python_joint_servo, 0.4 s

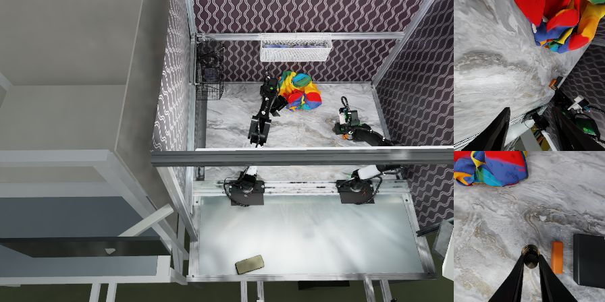R joints 12 79 44 -20 2 3, 339 -242 89, 58 8 -81, 13 -99 0, 23. L joints -16 118 109 -65 35 -45, 407 86 166, 3 -59 -80, 41 -73 55, 62. Camera -588 419 1592, 46 0 -89, -1 -100 0
right.servo_j([0.210, 1.375, 0.773, -0.342, 0.040, 0.055])
right.gripper.move(0.023)
left.servo_j([-0.284, 2.062, 1.907, -1.138, 0.607, -0.794])
left.gripper.move(0.062)

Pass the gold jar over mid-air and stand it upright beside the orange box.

right.servo_j([0.196, 1.423, 0.660, -0.190, 0.027, 0.031])
right.gripper.move(0.018)
left.servo_j([-0.281, 2.025, 1.885, -1.123, 0.591, -0.781])
left.gripper.move(0.063)
